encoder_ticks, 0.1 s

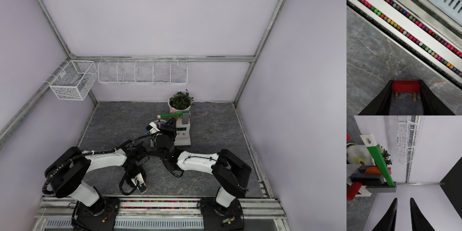R joints 59 94 52 46 73 -96, 338 -64 283, 96 -26 5, -4 4 100, 27. L joints -42 91 41 -45 22 102, 111 117 15, -31 -22 -92, -58 82 0, 49. Camera -132 -64 886, 64 0 -77, 0 -100 0
2716,3115,2638,2569,2882,955,27,1566,3081,2517,1538,2293,3213,49

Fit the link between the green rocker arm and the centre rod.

2740,2941,2529,2450,2844,967,26,1569,3060,2530,1504,2294,3214,6
